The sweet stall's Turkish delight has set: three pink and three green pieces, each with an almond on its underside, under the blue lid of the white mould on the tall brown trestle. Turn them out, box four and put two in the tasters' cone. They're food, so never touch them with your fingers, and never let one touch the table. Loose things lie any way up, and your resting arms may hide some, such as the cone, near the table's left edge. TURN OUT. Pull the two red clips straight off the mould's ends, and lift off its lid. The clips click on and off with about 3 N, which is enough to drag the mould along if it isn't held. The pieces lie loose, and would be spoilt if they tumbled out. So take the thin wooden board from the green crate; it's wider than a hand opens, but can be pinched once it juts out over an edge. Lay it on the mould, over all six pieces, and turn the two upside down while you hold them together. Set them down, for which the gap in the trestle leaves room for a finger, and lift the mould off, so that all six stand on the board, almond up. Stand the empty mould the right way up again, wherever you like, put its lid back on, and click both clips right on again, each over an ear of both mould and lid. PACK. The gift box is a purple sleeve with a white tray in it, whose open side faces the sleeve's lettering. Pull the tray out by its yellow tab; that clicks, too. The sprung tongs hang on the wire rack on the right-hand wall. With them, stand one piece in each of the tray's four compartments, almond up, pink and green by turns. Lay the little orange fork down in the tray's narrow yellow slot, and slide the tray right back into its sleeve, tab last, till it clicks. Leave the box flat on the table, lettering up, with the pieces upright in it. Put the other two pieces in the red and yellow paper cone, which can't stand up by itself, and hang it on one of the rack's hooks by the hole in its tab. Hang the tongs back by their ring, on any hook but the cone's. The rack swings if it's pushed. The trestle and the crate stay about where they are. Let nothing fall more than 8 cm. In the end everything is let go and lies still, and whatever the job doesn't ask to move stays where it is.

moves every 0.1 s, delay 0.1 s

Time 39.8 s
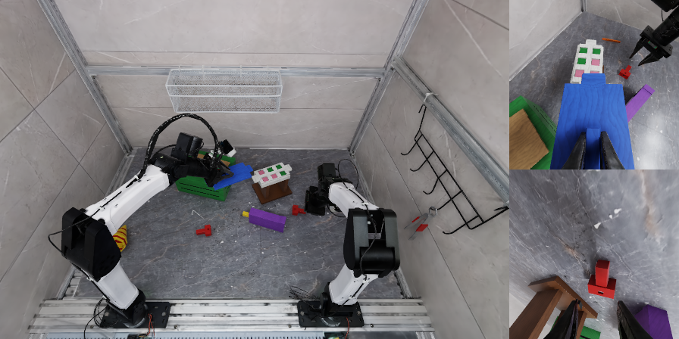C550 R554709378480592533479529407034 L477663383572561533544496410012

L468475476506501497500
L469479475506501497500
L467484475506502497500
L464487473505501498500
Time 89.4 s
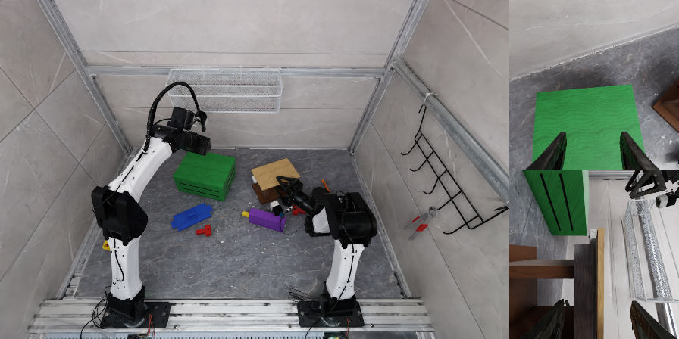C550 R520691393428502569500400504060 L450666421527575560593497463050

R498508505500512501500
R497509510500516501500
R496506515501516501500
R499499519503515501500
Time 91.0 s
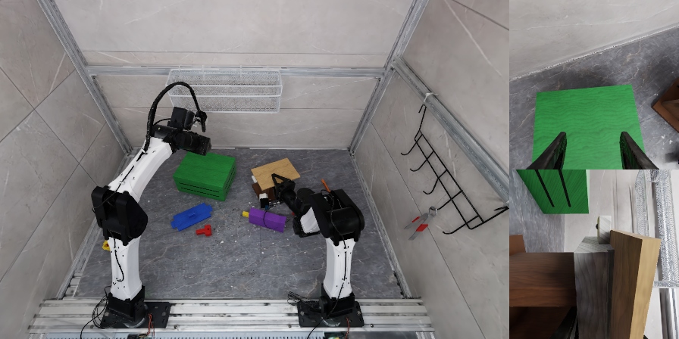C550 R516693402447502585502400504029 L450666421527575560593497463050

R499501504500502500473
R500501504500502500473
R500501504
R500501503
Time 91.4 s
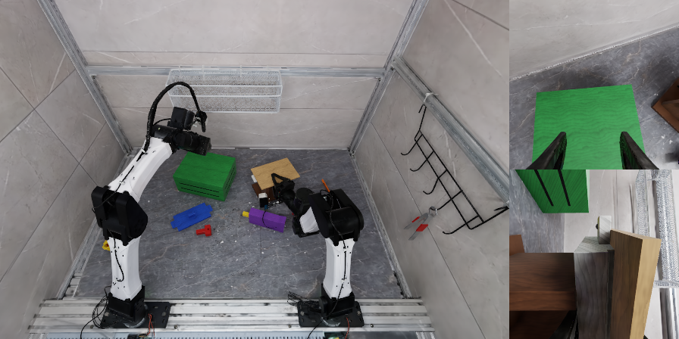C550 R516693403448502586502400504029 L450666421527575560593497463050

hold
hold
hold
hold
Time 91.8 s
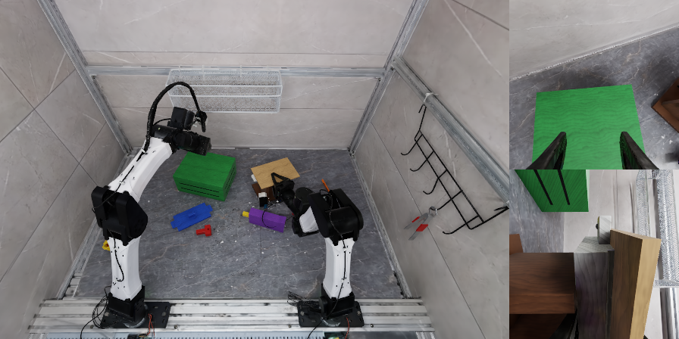C550 R516693403449502586502400503029 L450666421527575560593497463050

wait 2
R501493500
R501485499
R501471499
R501457499
R501444498
R500431499505499501490
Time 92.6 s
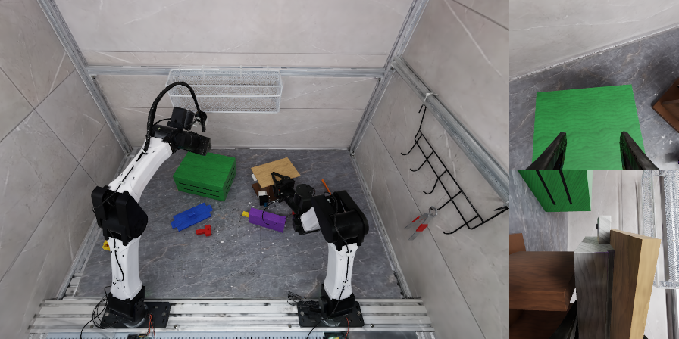C550 R516692403450509586501401511029 L450666421527575560593497463050

R499420499509499502490
R499429500512498503490
R499428498512498503490
R499429497511498502490
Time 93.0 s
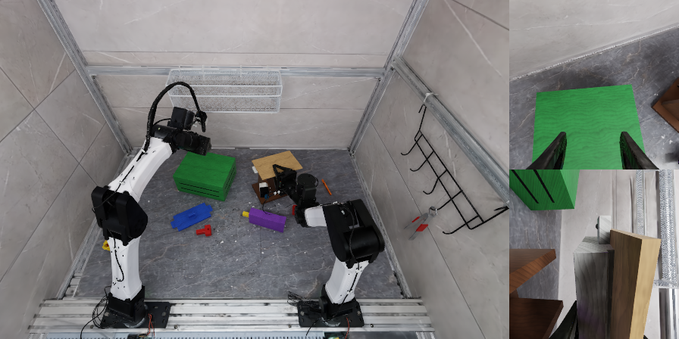C550 R516681404451512586500401513029 L450666421527575560593497463050

R499420496511498502490
R499422496514498503490
R499418495515498503490
R499420494513498503490
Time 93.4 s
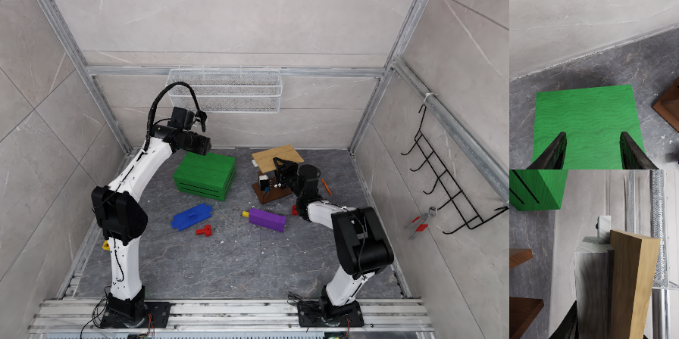C550 R516671404451513586500401515029 L450666421527575560593497463050

R499432494500499522490
R499437493490499541490
R499447492481500557490
R499453493475500565490
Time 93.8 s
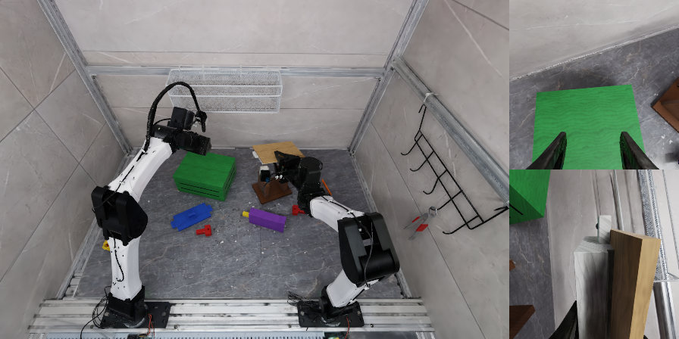C550 R517664405450515586519406527029 L450666421527575560593497463050

R499451493473501570490
R499449493473501572490
R499448493473501573490
R499447493473501574490
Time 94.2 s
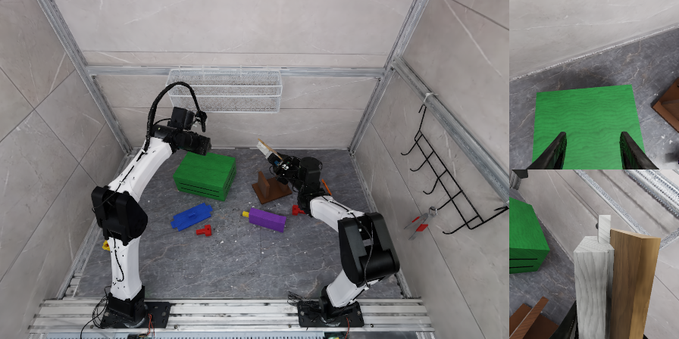C550 R518664406449516584569449552029 L450666421527575560593497463050

R499447493473501574490
R499447493473501574490
R499447493473501574490
R499447493473501575490
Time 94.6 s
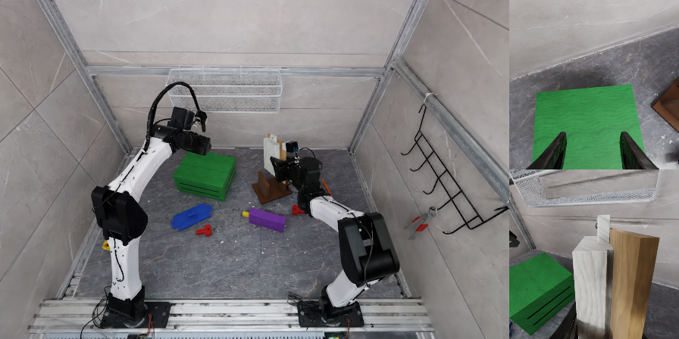C550 R519664407448514584584524548029 L450666421527575560593497463050

R499447493473501575490
R499448493473501574490
R499448493473501574490
R499447493473501574490
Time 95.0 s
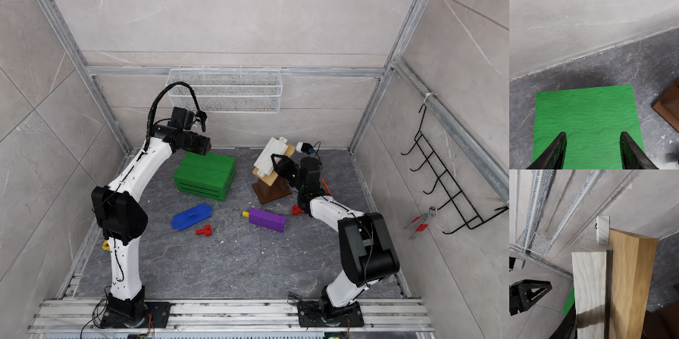C550 R520665407448512585549586517029 L450666421527575560593497463050

R501455494486501554490
R503463495498500535490
R504478495508499519490
R505493495512499511490
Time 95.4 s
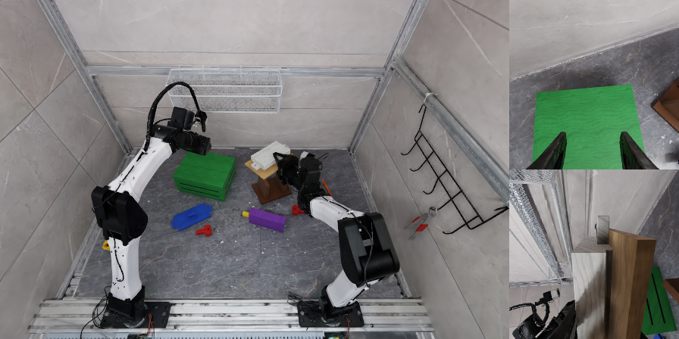C550 R521667407449510585503599490029 L450666421527575560593497463050

R502491495514498507490
R504493496515498505490
R504487497519498504490
R503476497521497504490
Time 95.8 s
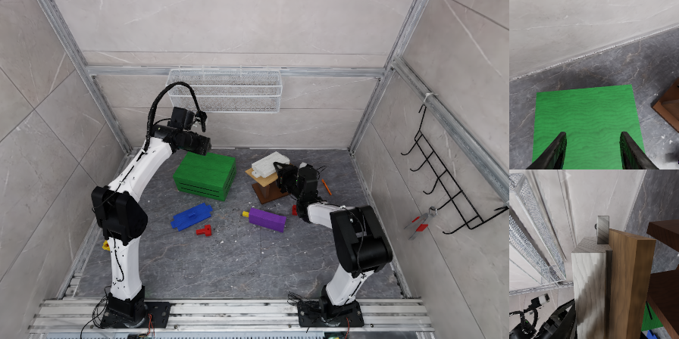C550 R522680406450514585499599483029 L450666421527575560593497463050

R502481497520497504490
R501483496520496504490
R500483496520496504490
R500484496519496503490
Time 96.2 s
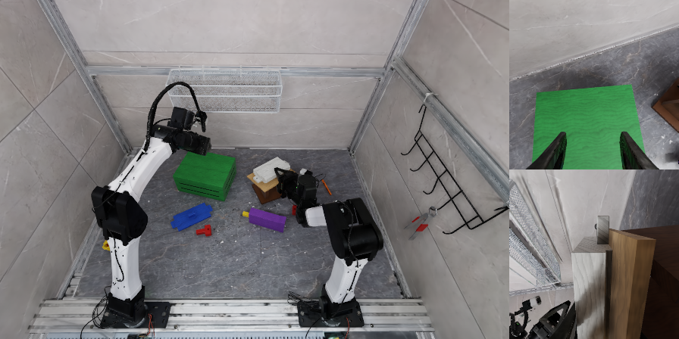C550 R523689406450512586498599484029 L450666421527575560593497463050

R499479496519496503490
R498483496517497503490
R498487495515497502490
R499490494512497502490
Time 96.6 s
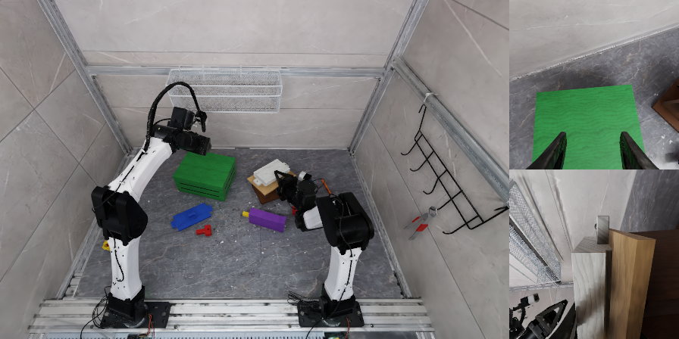C550 R523693407450506586496600492029 L450666421527575560593497463050

R499492494510497501490
R499491493508497501490
R499493493507497500490
R499496493506497500490
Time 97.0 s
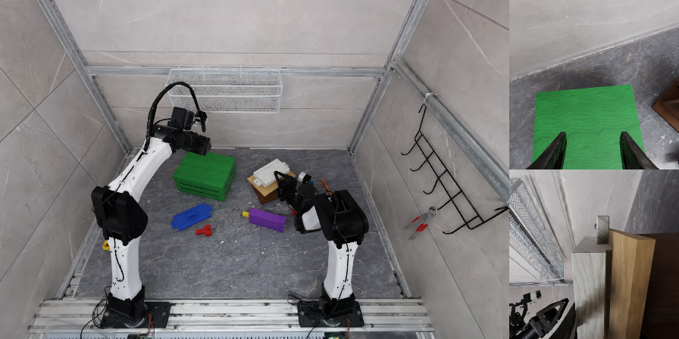C550 R523693407450501587495600497029 L450666421527575560593497463050

R499498493505497500490
R499501493505497500490
R499503493504497500490
R499502493503497500490
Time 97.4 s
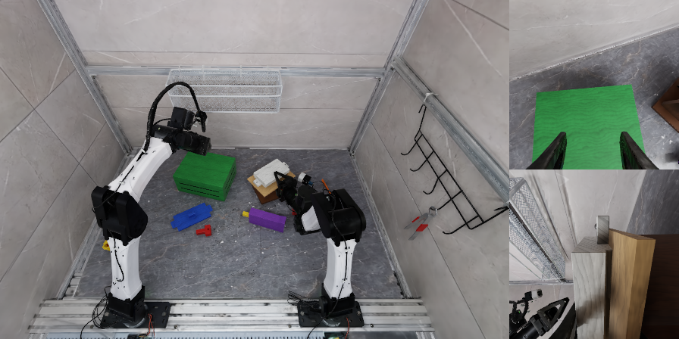C550 R523694407450498586495600500029 L450666421527575560593497463050

R499502493501497499490
R499502493500497499490
R499502493500497499490
R499502493500497499490
R499502493500497499490
R499502493500497499490
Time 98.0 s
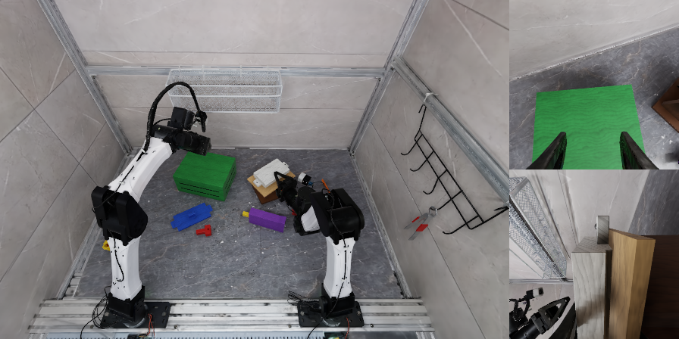C550 R523694407450496586495600501029 L450666421527575560593497463050

R499502495
R499502496
R499502497
R499502498
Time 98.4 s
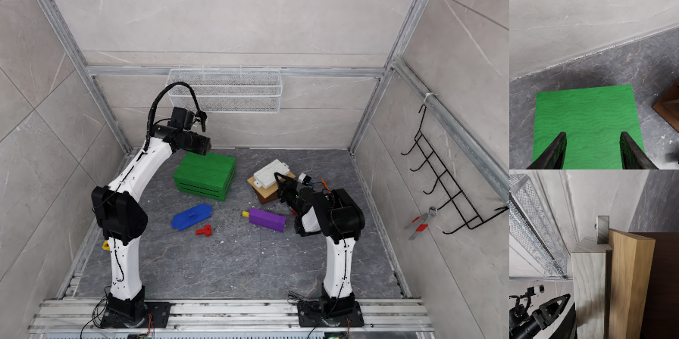C550 R523694406448495585494600502029 L450666421527575560593497463050

R499502499
R499502499
R499502499
R499502499
R499502499
R499502500
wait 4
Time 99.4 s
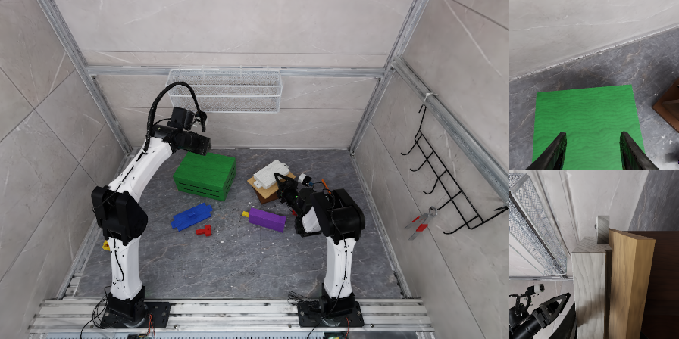C550 R523694406448496585495600502029 L450666421527575560593497463050

R500502500500500499529 L511503497501502500540
R500502500500500500529 L522507494501505500540
R500501500500500500525 L533511491501507500523
R501489504505502502500 L543513486501510500500
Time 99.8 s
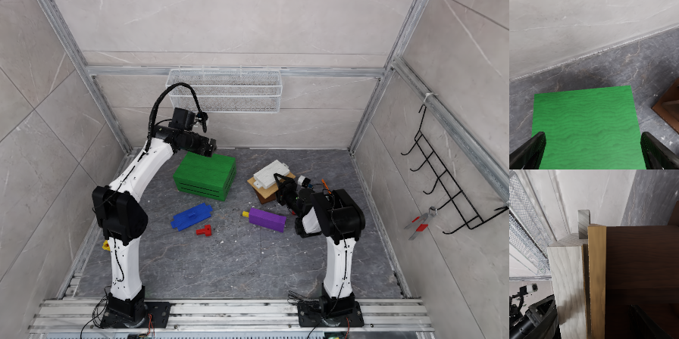C550 R523697405446501584496600497056 L452667421527575560592497461090

R502488504505502502500 L543511486502510499500
R502488504505502502500 L542510487502510499500
R502488505505502502500 L541508487503510499500
R502488504505502502500 L540506489503510499500
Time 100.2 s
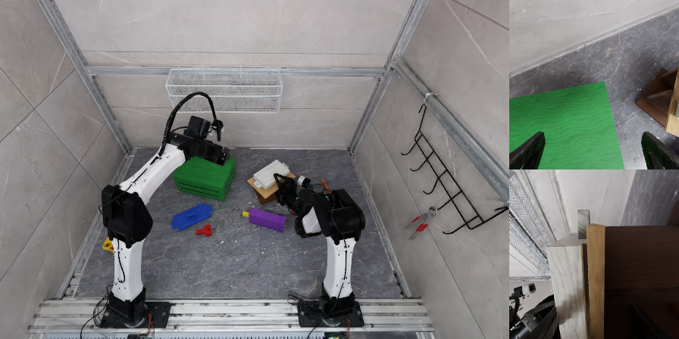C550 R523697405446501584496600497057 L465673417533575557588497453091

R506489498503501501500 L542510487502511499500
R509491492501500499500 L543513487502511500500
R509494487498499498500 L541518488501510500500
R511493482497498497500 L542524487500511501500
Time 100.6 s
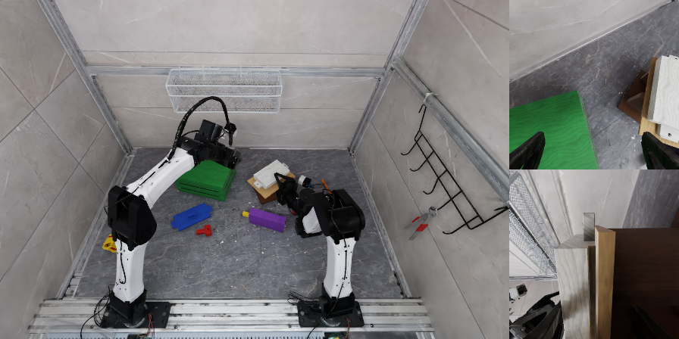C550 R524697404447499585496600498057 L478672413540572556583497444091

R510493479497496497500 L544529488499511501500
R508496479496495497500 L541532489498511502500
R508501478495495496500 L543533488498511502500
R507503477494495496500 L544529488499511501500
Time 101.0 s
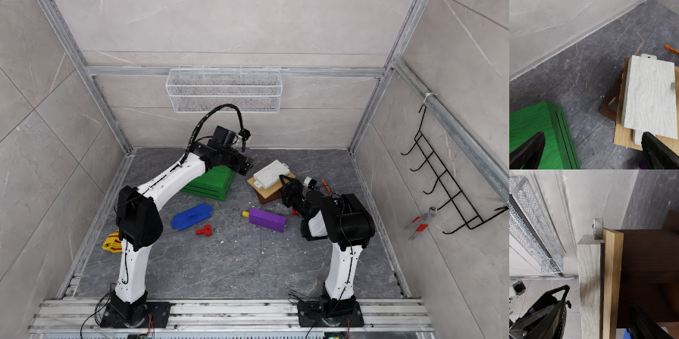C550 R528694400447502585498600497057 L490676409546572552577498436091

R506502477494495496500 L543522489501511500500
R511502479495495496500 L545518490502511499500
R515503481495495496500 L545516490502511499500
R518504482495495497500 L543515491502511499500
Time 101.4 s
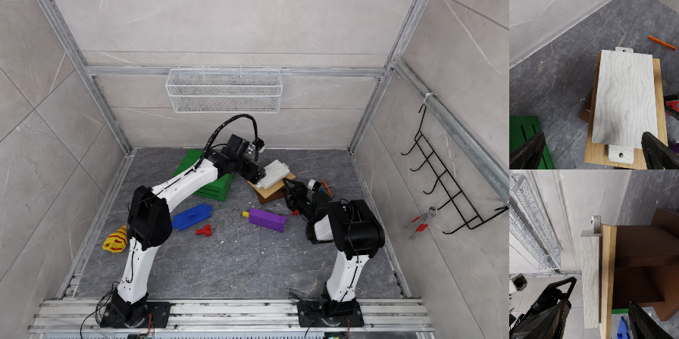C550 R532694395445506583501600493057 L502683405550572547570498429091

R510505485495495498500 L531514493501508500500
R510504487496495498500 L518512496500505501500
R511504489497496499500 L509508499
R514503490497496499500 L506507501
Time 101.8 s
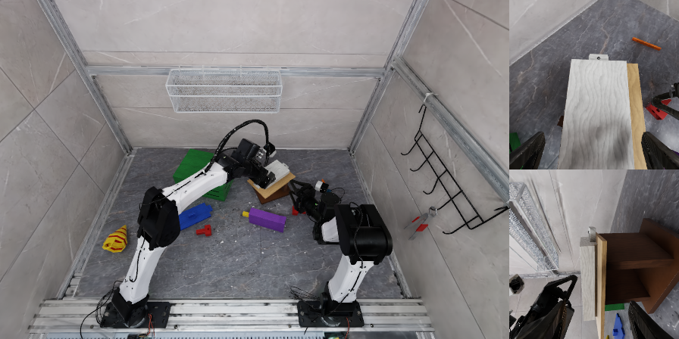C550 R538694393445509583503600491057 L511684403554571544565498424091

R514502491498497499500 L504509500
R509502491498496499500 L503512499
R505500491499496499500 L503513499
R504500492499496500500 L502512499
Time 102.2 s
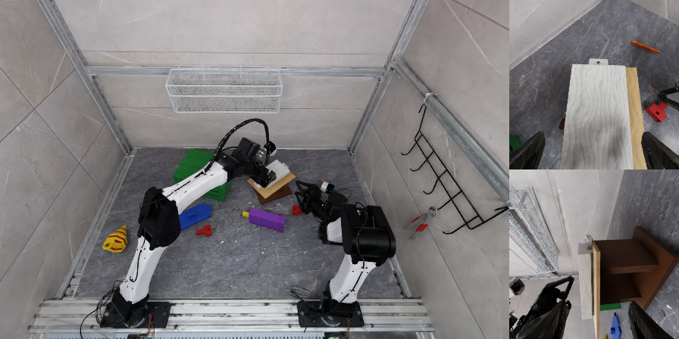C550 R544695393445510583503599490057 L511684403555571545565498424091

R505500492499496500500 L501508499
R505500493499496500500 L501502498
R504500493498497499500 L501499498
R501500494498497499500
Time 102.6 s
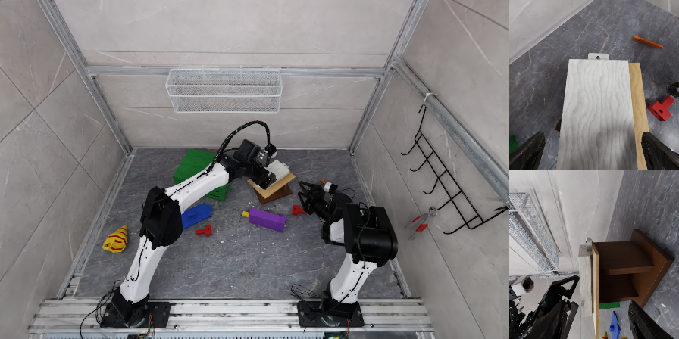C550 R547695392444510582503599490057 L511687403554572544564499423091

R498500494498497500500
R497498495499497500500
R498497495
R498497496
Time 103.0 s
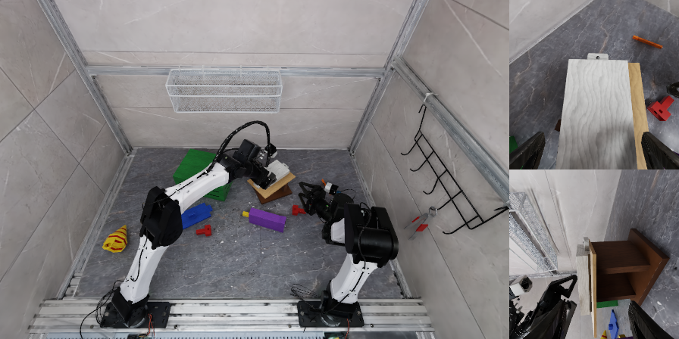C550 R547696392444511582503599489057 L511687403554572544564498423091

R498497496
R498497496
R499499497
R499501498
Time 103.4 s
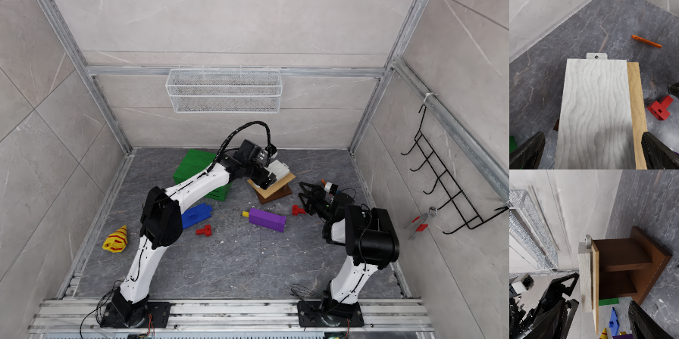C550 R547694391442511581504599490057 L512687403554572543564498423091

R500502499
R500502499
hold
hold
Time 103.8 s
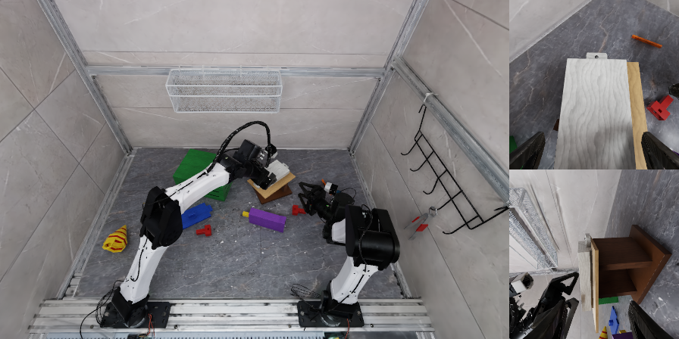C550 R547695391442511580504599489057 L512687403554572543564498423091

hold
R494493496501498501536 L502507500500501499500
R488485492502495501536 L506517499
R481474486503492503519 L505522500
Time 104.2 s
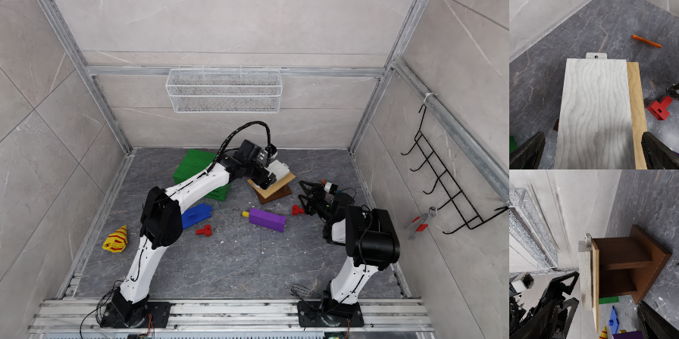C550 R546694391441511580504599489082 L512687403554572543564498423091

R477468483503490504500 L504526500
R476473482501490504500 L503522501
R474476482499489505500 L503516503
R474477481498489505500 L503510503
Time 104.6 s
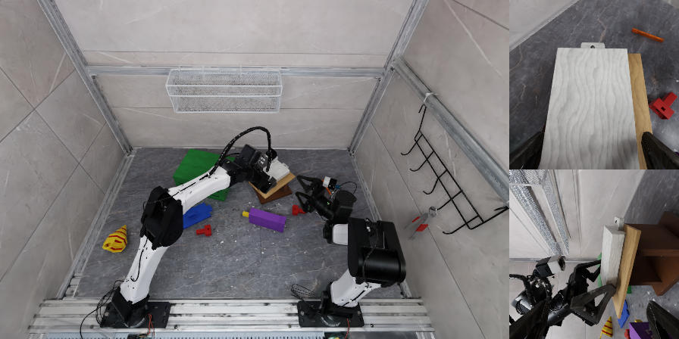C550 R541682387435504576503600498091 L512692402554572542563498423091

R476480483497490505500 L502509503
R476477483498489506500 L502510502501501499480
R476475483498489506500 L501511501500501500480
R478477485498490505500 L501511501500501500489
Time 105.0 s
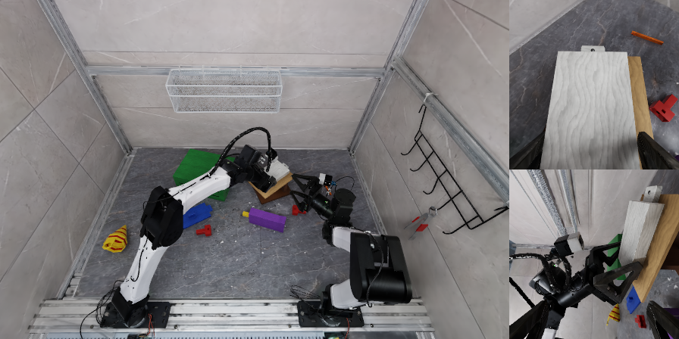C550 R534674382427500569500600501091 L513692403555571543563498422080

R477471485499489505500 L500510500499501501494
R476467485500489505500 L499510500499500501494
R478468488500490505500 L499510500499500501494
R485478493499493504500 L499504499499500501504
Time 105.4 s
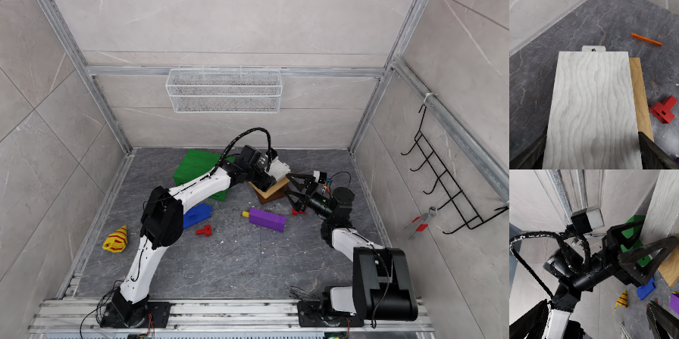C550 R527665376421495561497600503091 L513692403557570544563498422078

R492489499498497503500 L497498499
R496496502497499502500 L497492499
R497497503497499502500 L497486498
R497496503 L497480498
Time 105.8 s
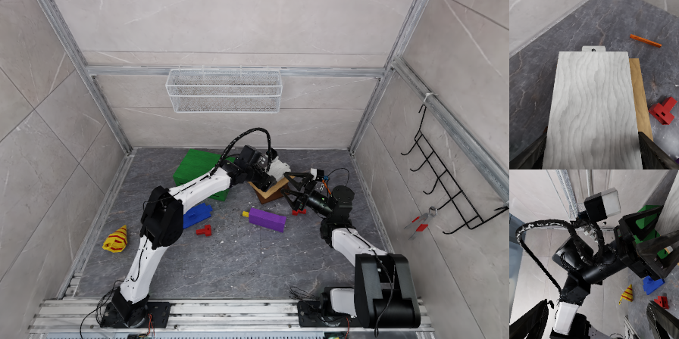C550 R525662374418494557495600503091 L514692403557570543562498422078

R497496503 L497473499
R497496503 L498463500
R499498503 L499454500
R500500503 L499445501
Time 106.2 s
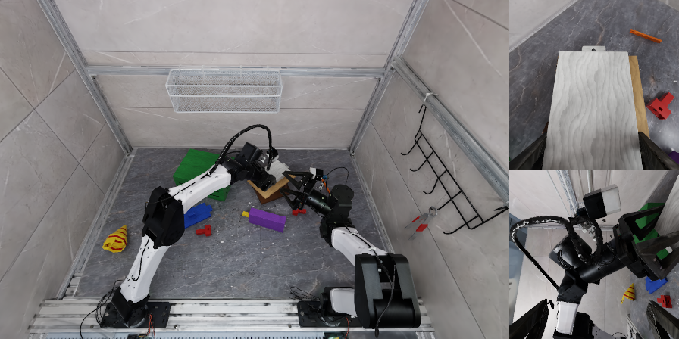C550 R524661375418493557494600502091 L513690402554573541562497422078

R500502502 L498440500502499497500
R500502502 L496442497500497494500
L493447493498496492500
L492454487494493487500
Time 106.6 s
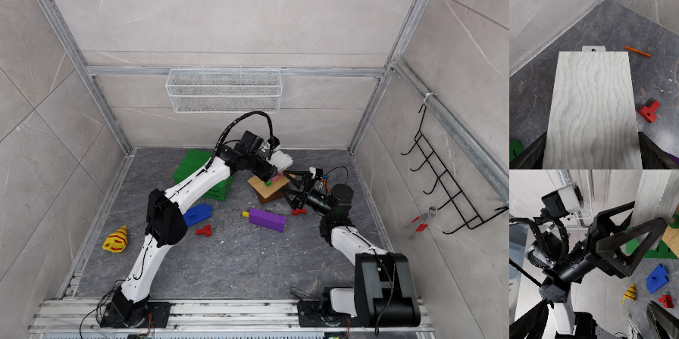C550 R524661375418494557493600501092 L514677403556571542562497422078

L492451483493491482500
L492444480493489476500
L494430482496488471500
L499424492503490473500
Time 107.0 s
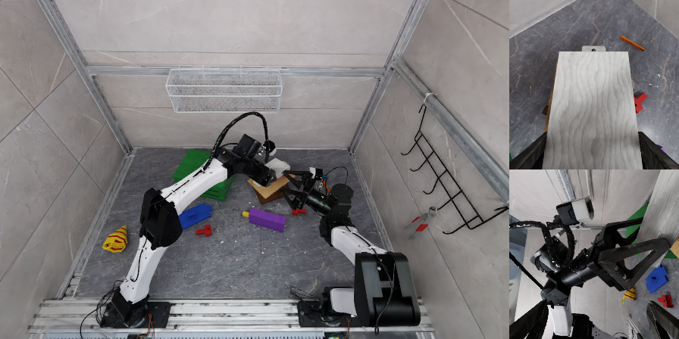C550 R524661375418494557493600501092 L511681396557574535568481429078

L502427501507493478500
L503436499506492477500
L500447491501491474500
L497450484498489471500
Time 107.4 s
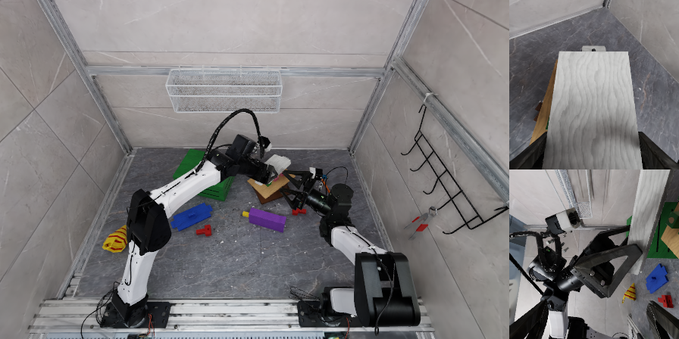C550 R524661375418494557493600501092 L511675394565566537569469435078

L500442486499488468500
L503433489501487465500
L503430491502487464500
L504431489502487464500
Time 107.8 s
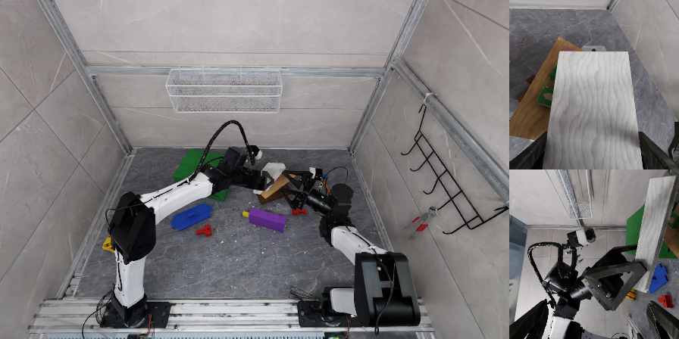C550 R524661375418494557493600501092 L508678388570559539570450449078

L504433488501488464500
L504434487501488464500
L502434488501487464500
L500434489501486464500
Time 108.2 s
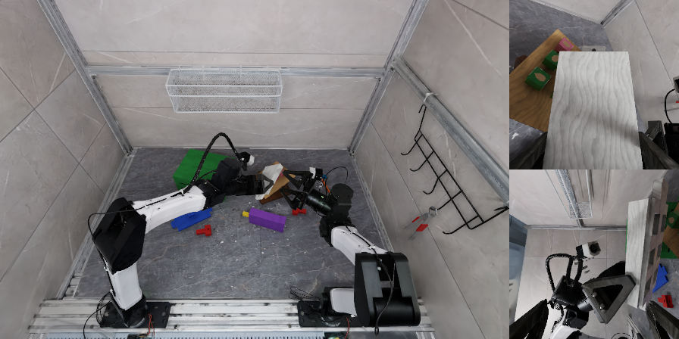C550 R524661375418494557493600501092 L508677382577547544562431463078

L499433490501486464500
L498433491501485464500
L497434492500485464500
L496435491500484464500
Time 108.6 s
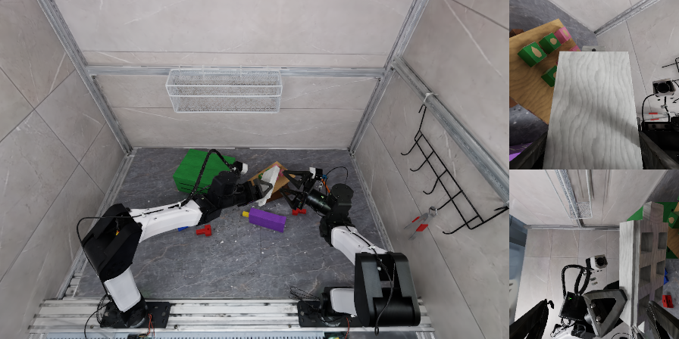C550 R524661375418494557493600501092 L508677376580534550550416477078

L494435491500484463500
L493436491500484463500
L492436491499484463500
L491436492499484463500
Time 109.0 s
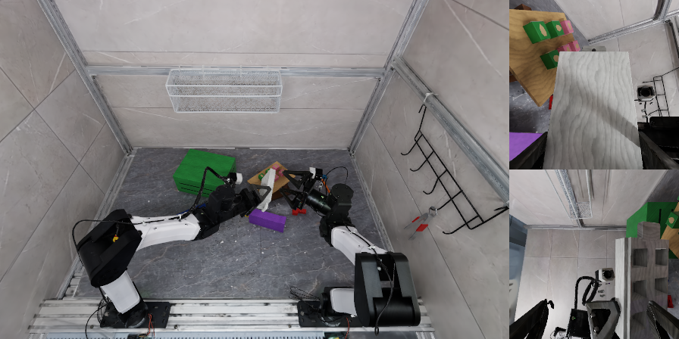C550 R524661375418494557493600501092 L508676370579522557533406491078

L490437491499483462500
R493500505 L490438496502486469500
R487499509 L491440502504490475500
R484499512 L491441506506493480500
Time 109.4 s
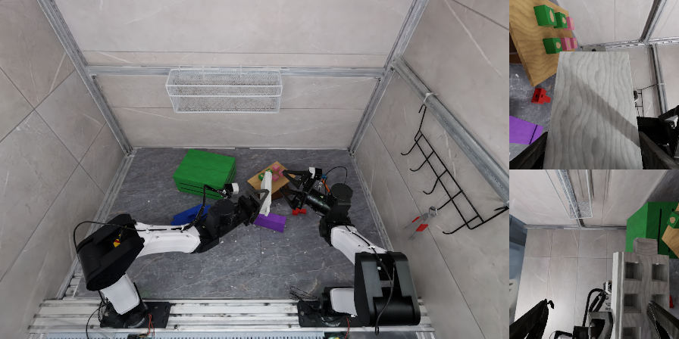C550 R523661376417494556493600501092 L508674366575512565516401501078

R491499509 L491444506507494483500
R494500508 L492448505507495486500
R495500508 L492450504507496487500
R493501508 L494455503507497489500
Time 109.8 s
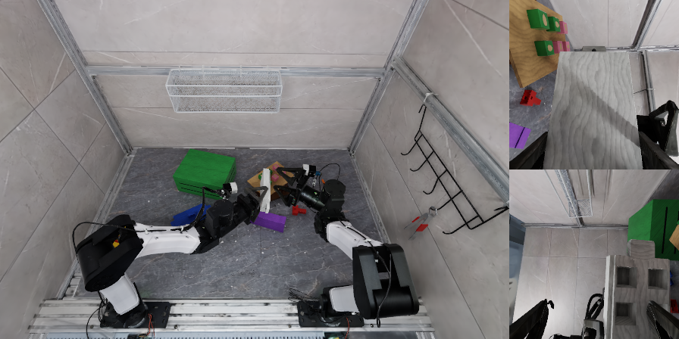C550 R518660378417494555493600502092 L507670366573507568509400501078

R494501508 L497467503505498492500
R495501507 L500482503503499496500
R495500507 L501494503
R495500507
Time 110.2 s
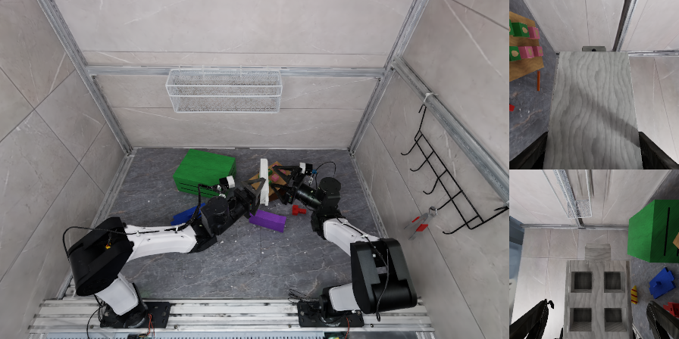C550 R516661380417494556494600501092 L506660367572496570499400495078

R497500505 L501503501
R499500503 L502503500
L502503500
L502503499
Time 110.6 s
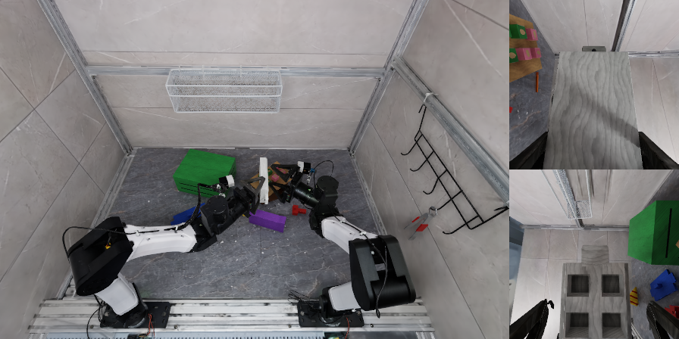C550 R515660381417494556494600501092 L506659367571496570499400495078

L502504499
L502505499
L501505499
L502505499
L501505499
L501504500
L501504500
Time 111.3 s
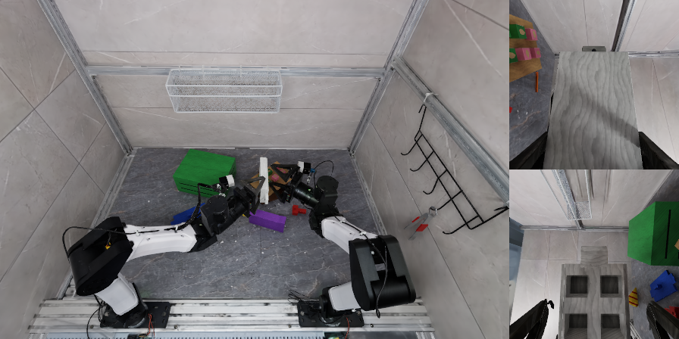C550 R515661381418494557494600501092 L506659367571496570499400495078

L501503500
L501502500
L501502500
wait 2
R494500505
R488500509
